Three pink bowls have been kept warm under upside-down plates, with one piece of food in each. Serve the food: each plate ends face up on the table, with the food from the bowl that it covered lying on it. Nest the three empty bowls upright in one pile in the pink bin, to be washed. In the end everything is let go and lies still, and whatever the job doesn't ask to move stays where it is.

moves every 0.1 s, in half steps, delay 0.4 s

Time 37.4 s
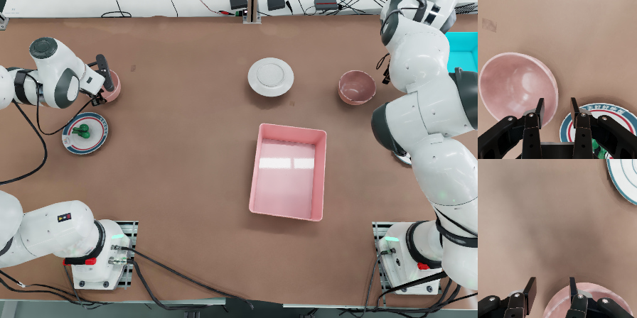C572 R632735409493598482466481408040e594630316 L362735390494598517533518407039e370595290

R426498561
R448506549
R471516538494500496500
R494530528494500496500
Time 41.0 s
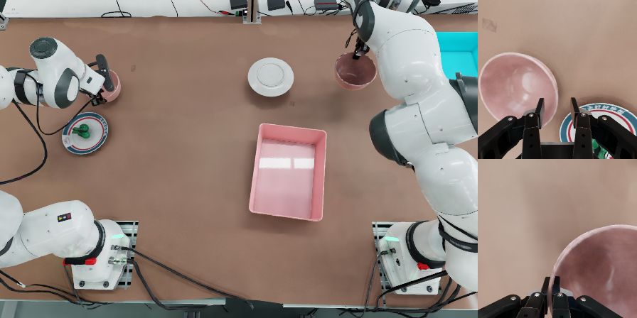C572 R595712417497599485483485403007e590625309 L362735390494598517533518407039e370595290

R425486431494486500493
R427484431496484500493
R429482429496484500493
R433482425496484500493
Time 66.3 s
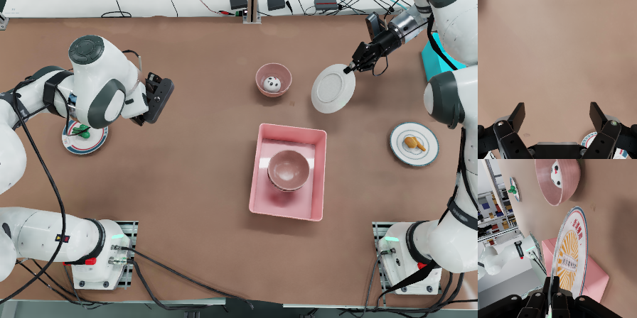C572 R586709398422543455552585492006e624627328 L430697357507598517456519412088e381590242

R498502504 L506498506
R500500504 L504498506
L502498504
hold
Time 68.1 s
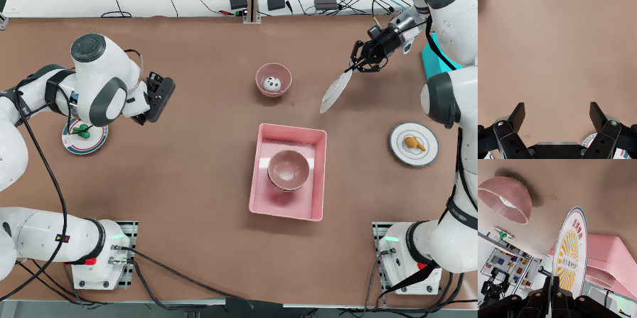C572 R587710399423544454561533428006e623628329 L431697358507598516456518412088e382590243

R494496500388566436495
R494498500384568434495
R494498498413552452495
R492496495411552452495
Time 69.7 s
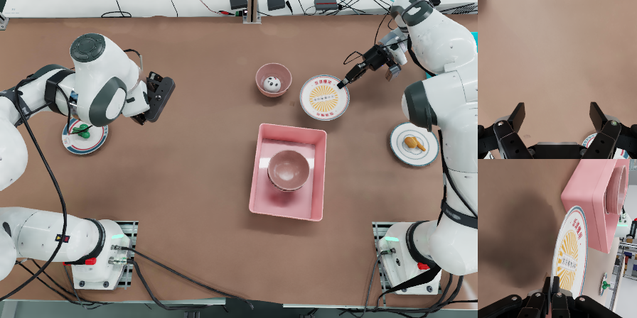C572 R587735399425547453463412470006e618640333 L430697358508598516456518412088e382590243

R493534512498506500495
R495522514
R495510514500506502495
R495504514500506502495
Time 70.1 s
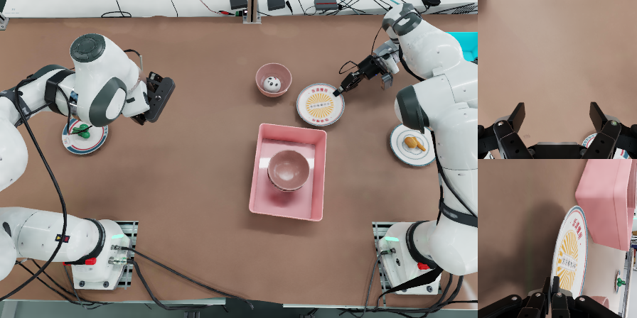C572 R587746398425548454459412475006e617644335 L430697358507598516456518412088e382590243

R495500514500506502495
R497498514500506502495
R495498514500506502495
R495498512500506502495
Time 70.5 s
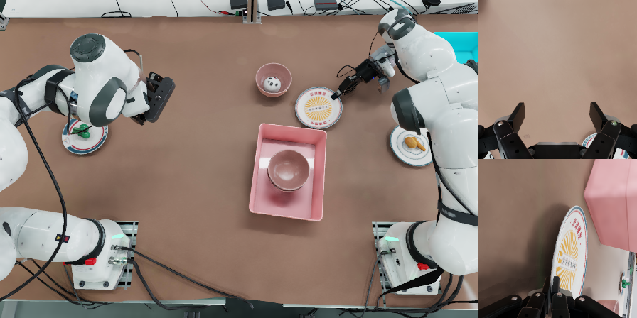C572 R586750398426548453459412476006e617648335 L430697358507598516456518412088e382590243

R497498512500506502525
R501500512500506502525
R513500515500504502525
R527502518500502500514
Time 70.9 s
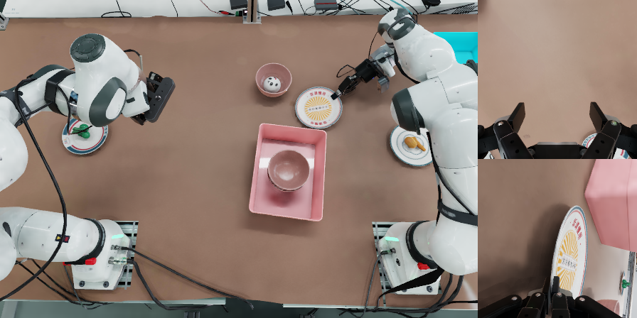C572 R586750398426548454459412475006e617648336 L430697358507598516456518412088e382590243

R542504523
R550504528
R552492526504496498500
R550480524512492497500
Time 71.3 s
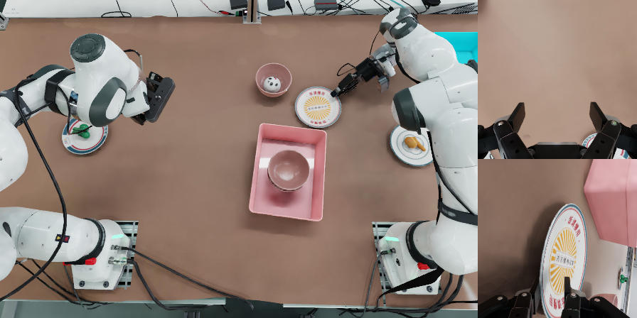C572 R587749400424548456459412476031e619649336 L430697358508598517456518412088e382590243

R533470512525484492500
R520462499537476489500
R511454487543470485500e460414463
R507452480547468481500e451396452
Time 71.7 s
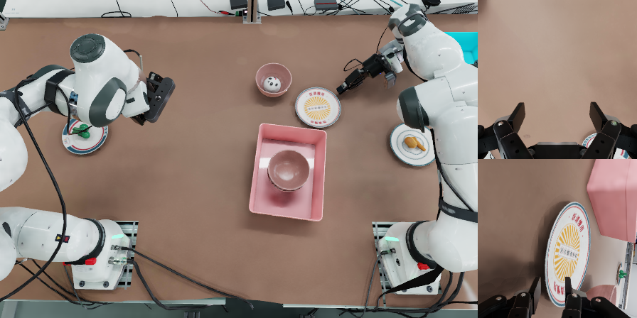C572 R594747406423547458460412474031e622650337 L430697358507598517456518412088e382590243

R506450472547466483500
R506448466547466483500
R509452463545466483500
R509456463545464483500
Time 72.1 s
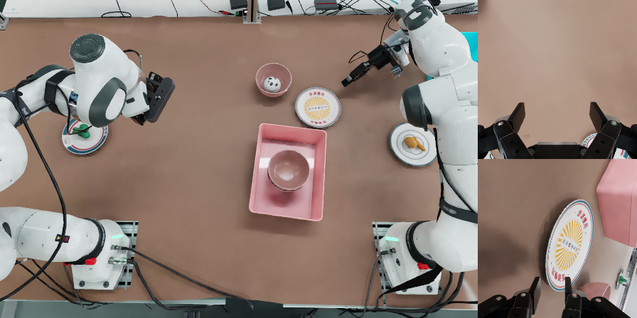C572 R595741410428557460462420455031e621645335 L430697358507598517456518412088e382590243

R503460462543462483500
R497462464543462483500
R480464467539464481500
R464466467535466480500
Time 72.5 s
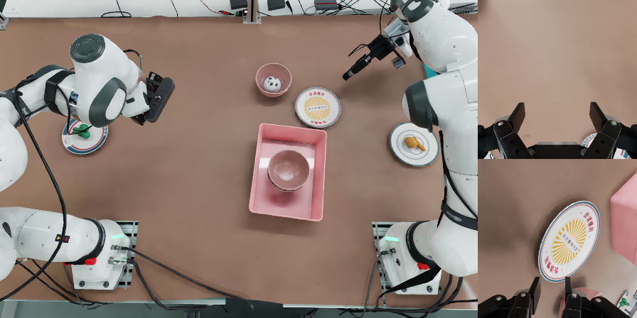C572 R594732411437569465466435432031e616633329 L430697358507598517456518412088e382590243

R448476468531468480540
R440486472529468480540
R438500474528470478540
R437508478526470478540
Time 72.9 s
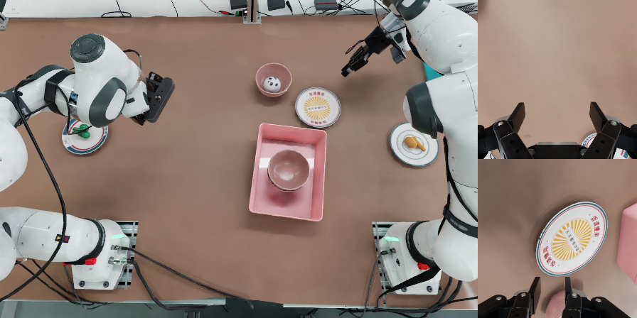C572 R590726411445578470474450417031e611625323 L430697358507598517456518412088e382590243

R439512480526468476528
R441510482526468476515
R441508486526468476500e463486459
R440506492526468476500e464490463
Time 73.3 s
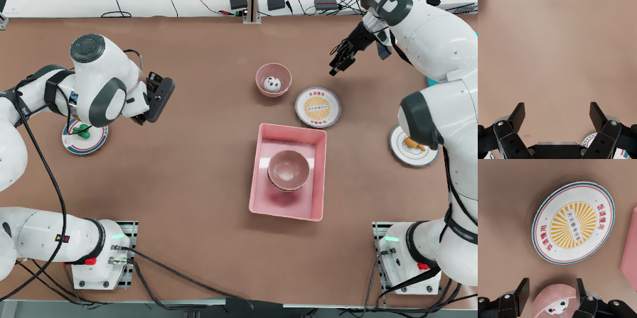C572 R576723411454586475481464409062e604621316 L430697358507598517456518412088e382590243

R438504496524466476500
R434502499524466478500
R431502505522468475500
R431508509522468473500
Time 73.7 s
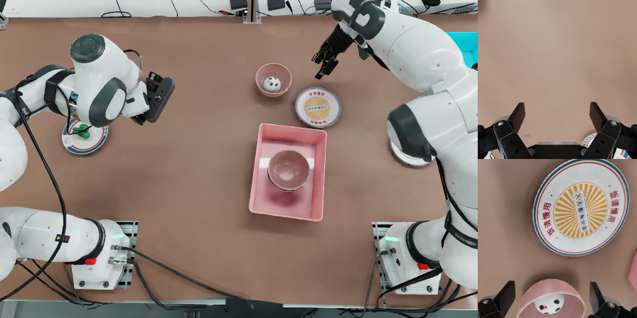C572 R563725410465592481490476404083e597621311 L430697358507598517456518412088e382590243

R431516513522468471500
R431524517522468469500
R457524519518476473500
R461526519518478475500
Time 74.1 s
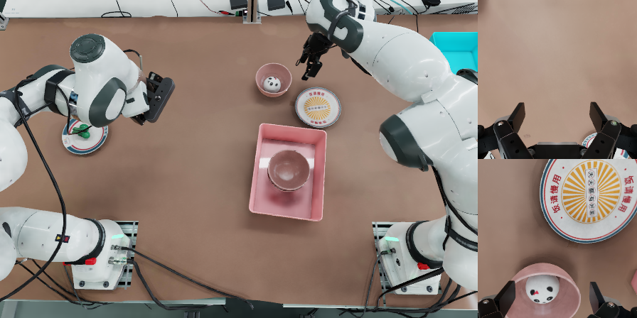C572 R550724409474595485502485401083e592621308 L430697358507598517456518412088e382590243

R468526522518480475500
R468522522516480477500
R479516517513484481500
R481514515513484481500
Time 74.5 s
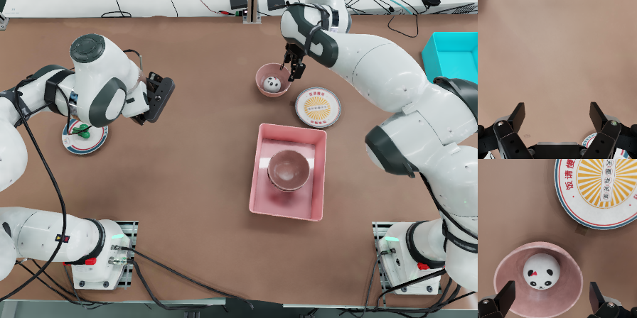C572 R537725409483598490514492401083e587626307 L430697358507598517456518412088e382590243

R487514513511486481500
R489512513511486483500
R489510511509488483500
R493510510509488483500
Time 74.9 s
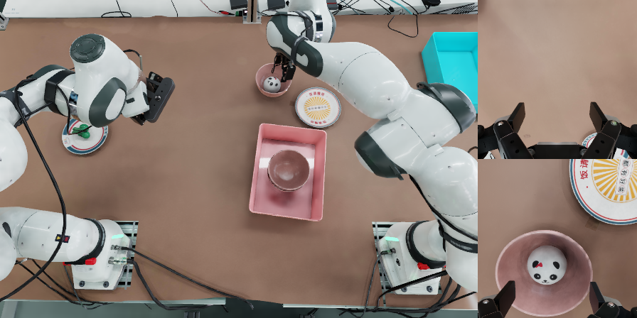C572 R531728411489599493520496402083e583631307 L430697358507598517456518412088e382590243

R493508508509488483500
R494508506507488482500
R496508504507488484500
R500506504507490484500
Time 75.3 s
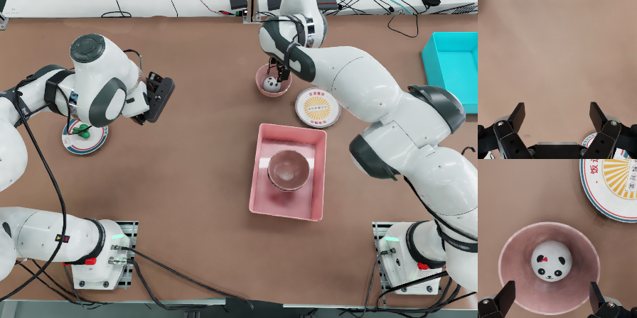C572 R528730412492600496523498403083e581635308 L430697358507598517456518412088e382590243

R506504504507492486500
R510502503505492486500
R512500503505494488500
R512498503505494488500
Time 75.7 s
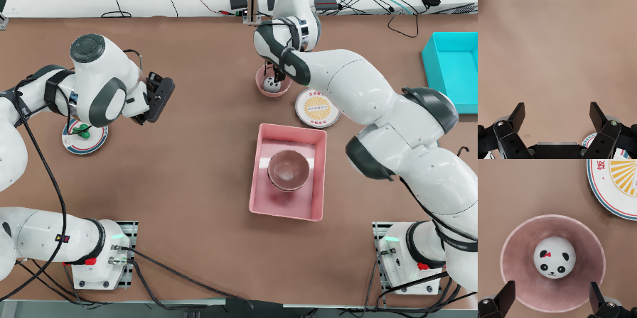C572 R525731412495600497526499404083e580637308 L430697358507598517456518412088e382590243

R514498503505494488500
R510500501505494490500
R506500500503496492500
hold
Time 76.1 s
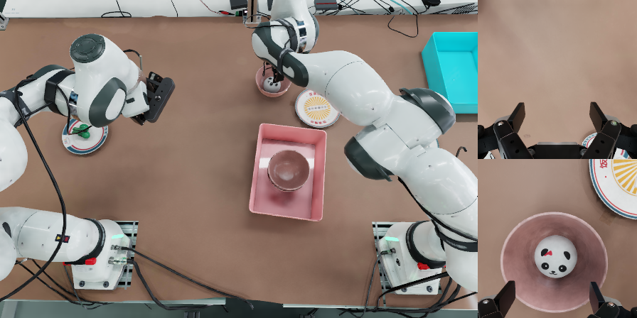C572 R524731412495600498527499404083e580638308 L430697358507598517456518412088e382590243

R504500502
R504500502
R504500502
hold
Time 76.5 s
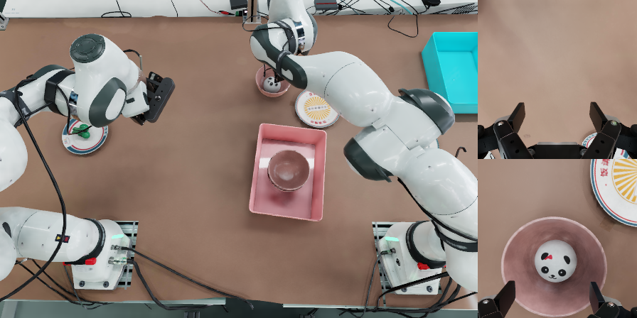C572 R525731412499600499530499404083e579638308 L430697358507598517456518412088e382590243

hold
hold
hold
R498522500
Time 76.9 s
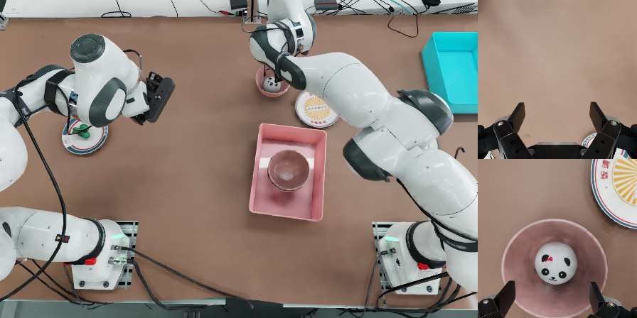C572 R526731413501600499530499405083e579639308 L430697358507598517456518412088e382590243

R498546500
R496568502
R494584504
R488580505502500506500
R484572505501502508500
R482554503501502510500
R482540503499502512500
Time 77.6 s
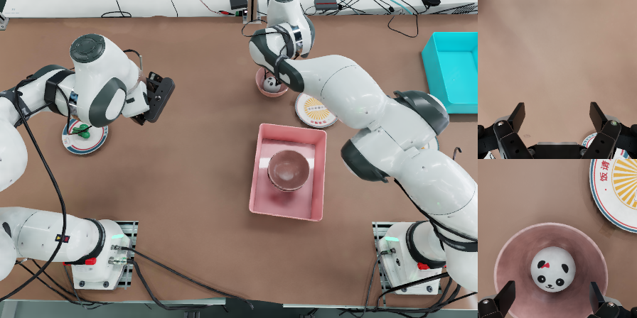C572 R528738412504600499530498405083e578642308 L430697358507598517456518412088e382590243

R482528503499502512500
R482522503499502512500
R480516505499502514500
R480512505499502514500
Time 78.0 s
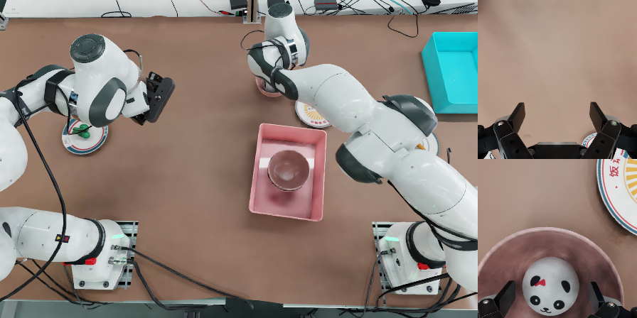C572 R528747412506600500530498405083e577646309 L430697358507598517456518412088e382590243

R482510503497502514494
R482508503497502512494
R482508503497502512494
R486506505499502510500
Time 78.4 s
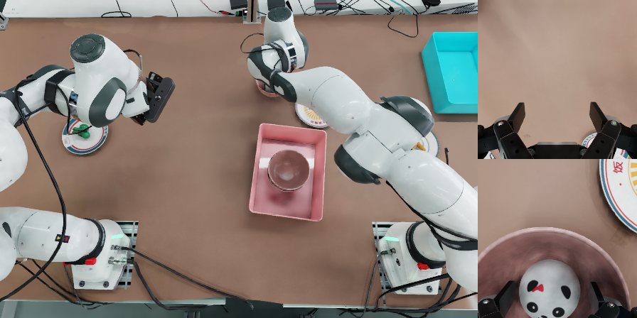C572 R528750412506600501530499405083e576648309 L430697358507598517456518412088e382590243

R492504505499500508500
R496502502
hold
hold
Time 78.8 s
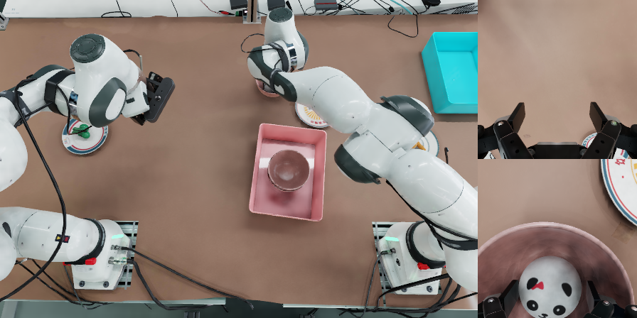C572 R526751412503600500529499404077e577648310 L430697358507598517456518412088e382590243

R500502496
R500502496
R500502496
R500502496
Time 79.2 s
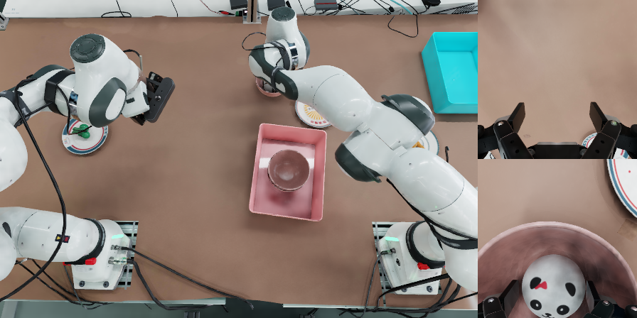C572 R526751413500600500529500404077e577648310 L430697358507598517456518412088e382590243

R500502496
R500502496500500500460
R500500496500500500460
R500500496498500500460
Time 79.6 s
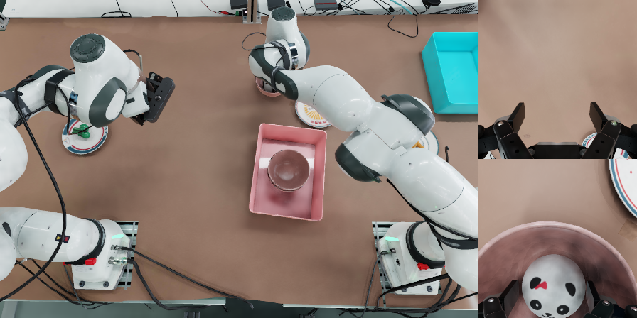C572 R526751413500600500529500404077e577648310 L430697358507598517456518412088e382590243

R504502496498500500460
R504494496498500500460
R504486496498500498460
R504450496498500498460
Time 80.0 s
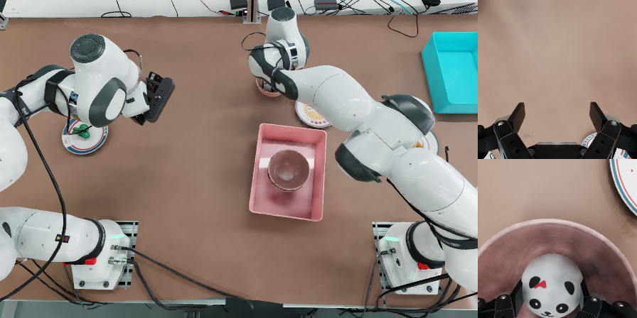C572 R525751413500600500530500405060e577648310 L430697358507598517456518412088e382590243

R504416496
R506380496
R510354499
R529360492
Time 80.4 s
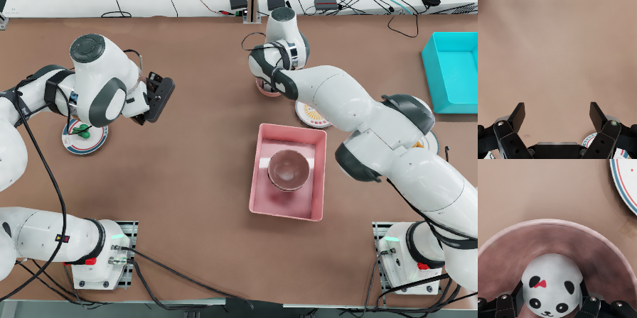C572 R525751413500600500530500405060e577647310 L430697358507598517456518412088e382590243

R547378485503498492490
R572422471503494490490
R593456454503492490490
R606480445503490490490e522398437
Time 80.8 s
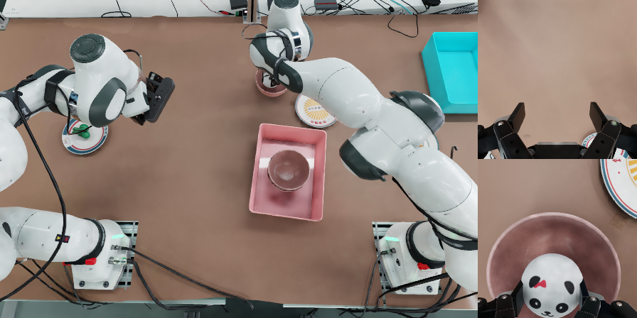C572 R524738413496600498529499404060e579642309 L430697358507598517456518412088e382590243

R610488442503490490490e528398438
R611488438503490492490
R607486435500490494490
R607484437502488494490
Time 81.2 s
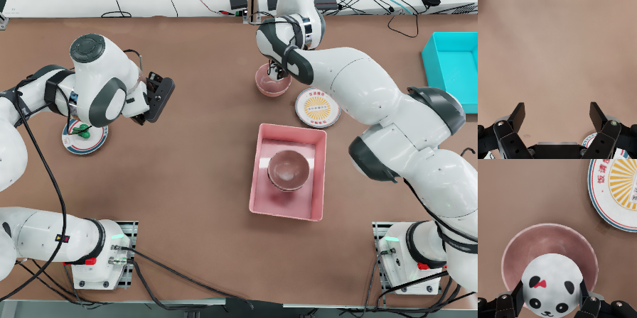C572 R530727411496600499532500405060e581632306 L430697358507598517456518412088e382590243

R607482439502488494490
R606484441502488494490
R606486441502488496490
R602498445502488496490
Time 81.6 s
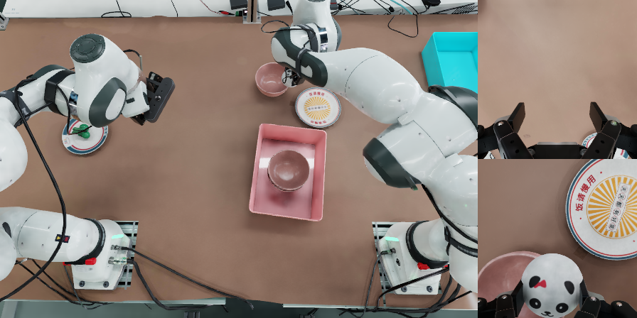C572 R543729405498600499537499407060e584622300 L430697358507598517456518412088e382590243

R598508447502490496490
R585526454502490496490
R575540461504488494490
R560554470504488496490
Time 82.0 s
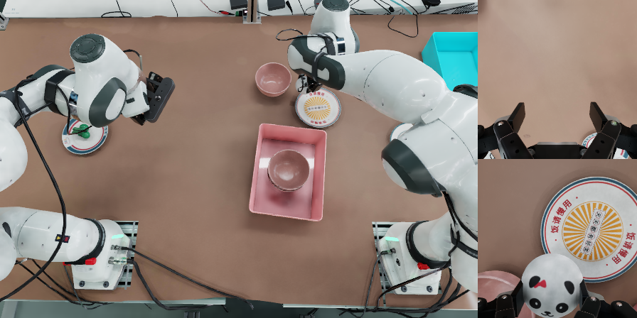C572 R558731397498600498543499410060e590613295 L430697358507598517456518412088e382590243

R546562475504488496490
R527558486502492500490
R516552499
R511538511
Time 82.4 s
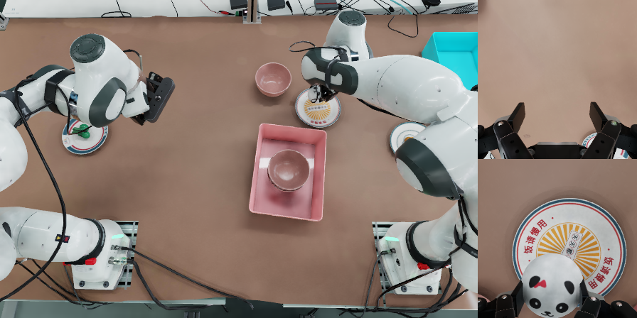C572 R569739391500600499548499412060e592610293 L430697358507598517456518412088e382590243

R509528519
R507516519
R505506518
R503500520
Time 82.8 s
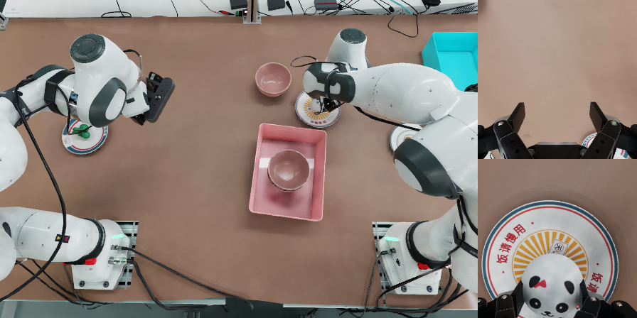C572 R571748387500600498552498414060e592611294 L430697358507598517456518412088e382590243

R503496520
R505496520
R505496520
R505494520504502500524
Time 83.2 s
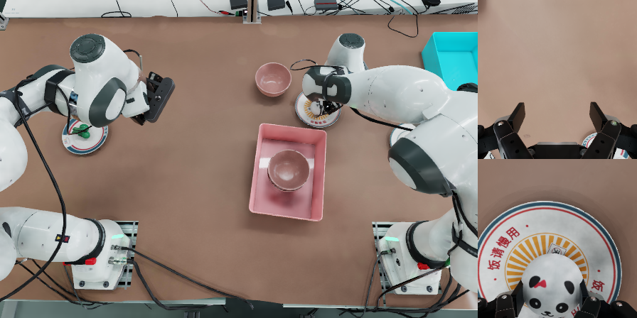C572 R572751386500600498552498414060e591613295 L430697358507598517456518412088e382590243

R503494518504502500524
R501474514502502500524
R499454510502500498519
R500420506502498500506
R500390496504494502500e557438462
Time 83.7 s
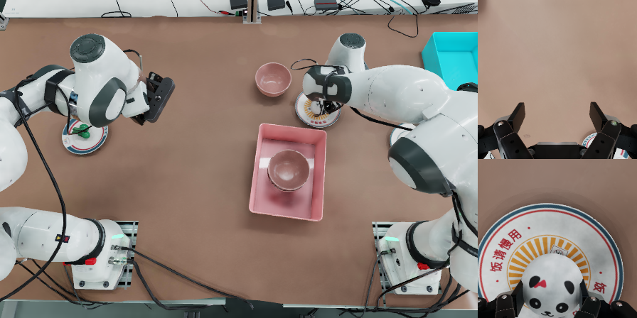C572 R572750388500600499551499414065e591613295 L430697358507598517456518412088e382590243

R483382489504492504500e561434458
R467384484504492504500
R447414482502494504460
R435444485502494502460
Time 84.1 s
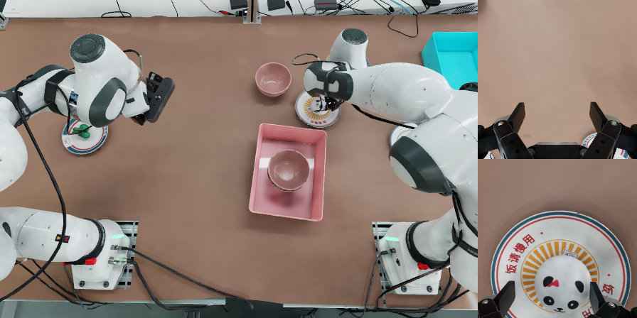C572 R572745392499600503552503415083e593611294 L430697358507598517456518412088e382590243

R426470493504494500460
R420484502504494498473
R413490508506494498488
R413494518508494499500
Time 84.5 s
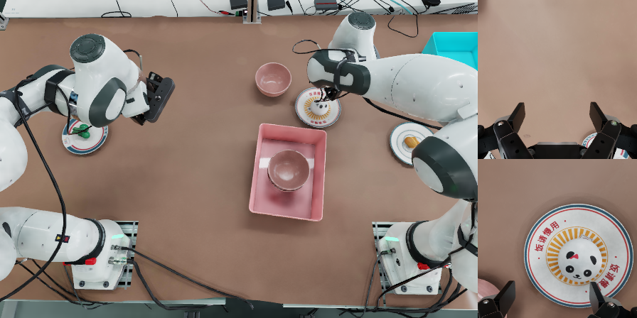C572 R564731394493600506556509417067e597606291 L430697358507598517456518412088e382590243

R437500516506498496500
R443506518506498498500
R447508518
R447508518506500500500
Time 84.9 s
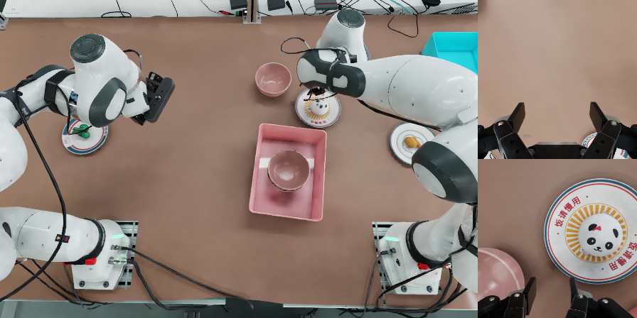C572 R552728394490599509560513421040e595606290 L430697358507598517456518412088e382590243

R457506515
R467514512
R477520510502502500500
R483522511
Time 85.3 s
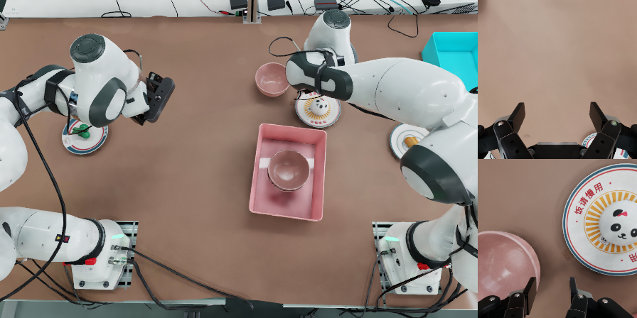C572 R544728396489599511562515423040e592609291 L430697358507598517456518412088e382590243

R485522511502502500500
R485520511504500500500
R485518509
R485518507
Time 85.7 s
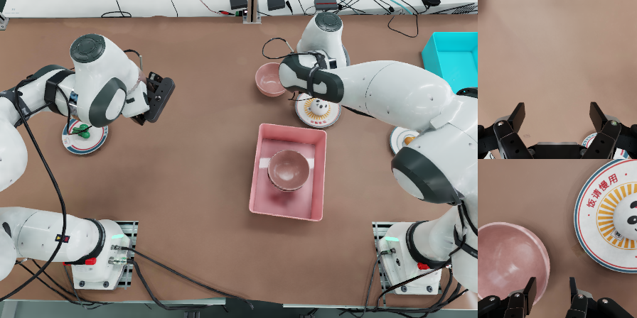C572 R540730397489599512563517424040e590611292 L430697358507598517456518412088e382590243

R485516507
R489510507
R491504507e503504510
R494500506e505500508
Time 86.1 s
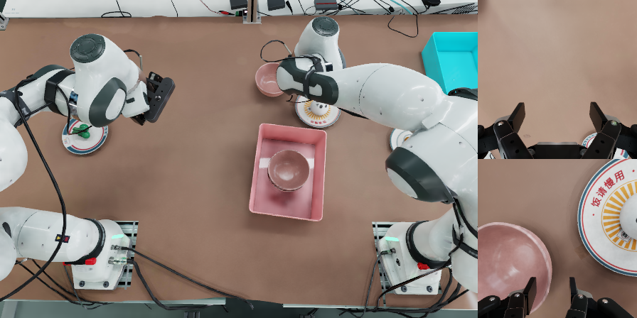C572 R539734398489598514562518424040e588613293 L430697358507598517456518412088e382590243

R494498504
R496496502
R496494502
R498496500
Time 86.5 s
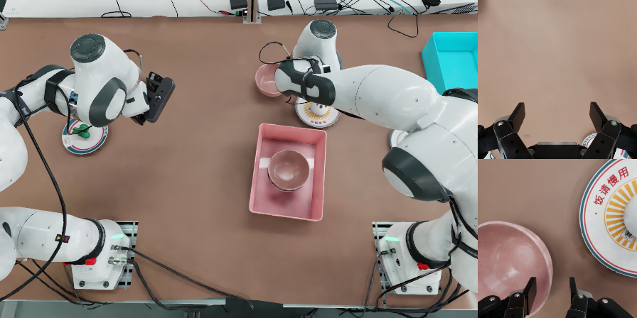C572 R538735399488598514562518424040e588614294 L430697358507598517456518412088e382590243

hold
R504498498
R504498498
hold
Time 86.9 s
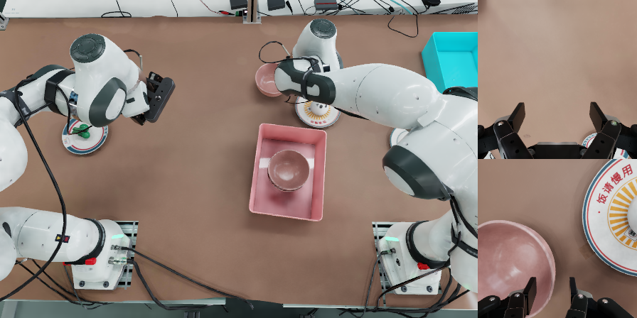C572 R537735399488598514562519424040e588614294 L430697358507598517456518412088e382590243

hold
hold
hold
hold
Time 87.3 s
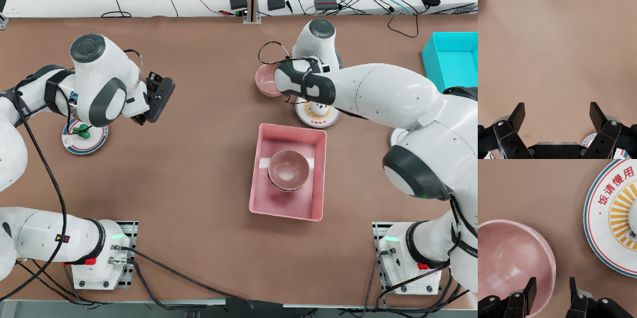C572 R538735399488598514563518425040e588614294 L430697358507598517456518412088e382590243

hold
hold
R498518502500498502500
R493540508
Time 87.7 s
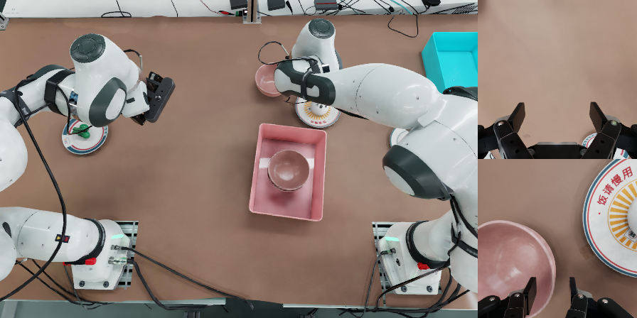C572 R538735399489598514562518424040e588615294 L430697358507598517456518412088e382590243

R493548510
R495554516
R495548518
R493540518
R491530517
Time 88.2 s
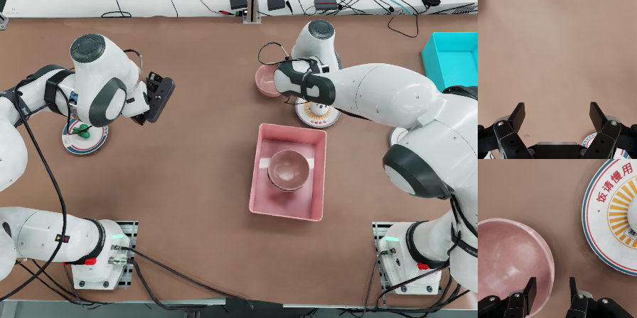C572 R537737398488598513562518424040e588615295 L430697358507598517456518412088e382590243

R491522515
R491518513
R491516513
R491516513502498504460
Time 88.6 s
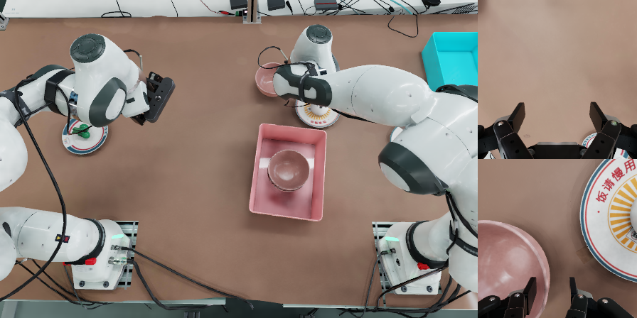C572 R538742399489599513562517424040e587617297 L430697358507598517456518412088e382590243

R493516514502498504460
R493516512502498502461
R495514508502500502476
R498500504502500500491
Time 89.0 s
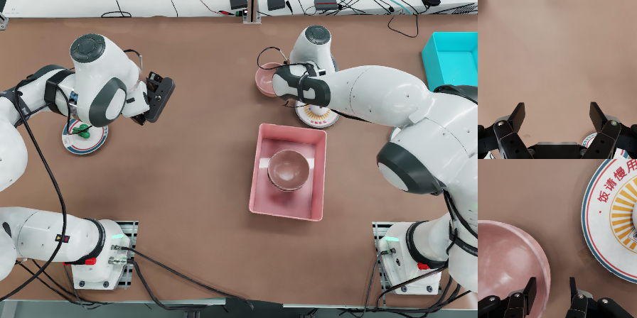C572 R537742399489599513563517424040e586618297 L430697358507598517456518412088e382590243

R500488498500500500493
R503448490500490500493
R505406482500478498493
R508368472498470498493
